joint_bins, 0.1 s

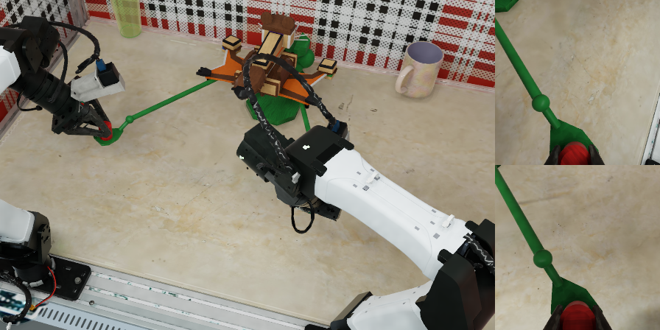R joints 60 65 63 -79 37 68, 182 -192 201, 59 -19 -78, -22 -97 7, 24. L joints 7 69 65 -76 38 66, 219 228 201, 21 -59 -78, -90 -43 8, 24. Camera -397 -216 952, 62 17 -77, 27 -96 0

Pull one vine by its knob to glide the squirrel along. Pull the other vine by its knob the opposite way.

128 128 128 128 128 128 54 128 128 128 128 128 128 55
